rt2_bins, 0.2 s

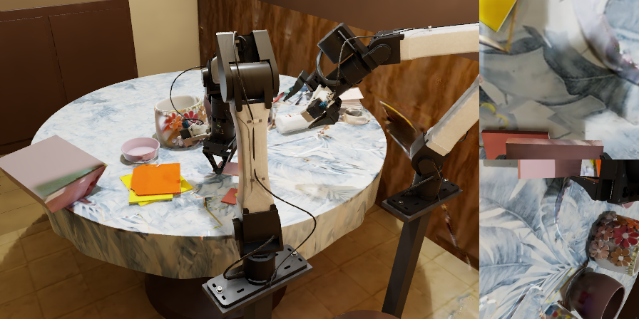R 249 -40 201, 53 45 -72, 54 46 70, 92. L 323 140 67, 2 2 -100, 61 -80 0, 53. Camera -490 607 638, 73 -46 -51, -54 -84 0

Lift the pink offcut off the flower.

0 128 128 128 128 128 128 0 134 119 124 133 126 129 125
